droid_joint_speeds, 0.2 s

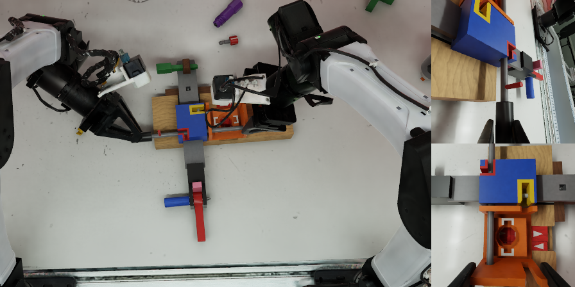R joints 22 106 73 -49 -30 -71, 307 -92 78, -5 50 -86, 100 9 -1, 64. L joints -11 129 84 -79 56 72, 277 105 58, -46 -76 -46, -66 -5 75, 16. Camera 0 0 854, 31 -5 -95, -3 -100 4

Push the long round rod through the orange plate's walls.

[0.01, -0.01, -0.01, 0.00, 0.00, 0.01, 0.76, -0.07, 0.00, 0.02, 0.09, 0.04, -0.13, 1.00]
